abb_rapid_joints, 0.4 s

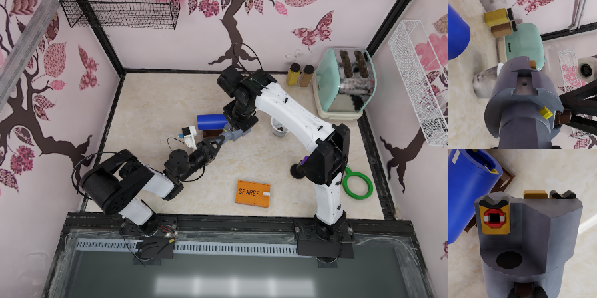R joints 46 118 120 -79 -2 90, 313 6 192, 13 18 -98, -71 -67 -22, 11. L joints -39 91 12 77 6 -77, 276 58 150, 70 -71 -4, -14 -19 97, 34. Camera -130 20 875, 46 3 -89, 3 -100 -2
T_ROB_R: MoveAbsJ [45.7,117.8,119.6,-78.9,-2.0,90.2], vmax, fine, tool0;
T_ROB_R: g_MoveTo 10.8;
T_ROB_L: MoveAbsJ [-38.5,90.6,11.6,76.9,6.2,-77.4], vmax, fine, tool0;
T_ROB_L: g_MoveTo 33.8;

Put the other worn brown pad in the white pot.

T_ROB_R: MoveAbsJ [47.4,117.8,119.9,-79.0,-3.9,91.2], vmax, fine, tool0;
T_ROB_R: g_MoveTo 6.2;
T_ROB_L: MoveAbsJ [-38.5,90.6,11.6,77.1,6.3,-77.4], vmax, fine, tool0;
T_ROB_L: g_MoveTo 0.0;
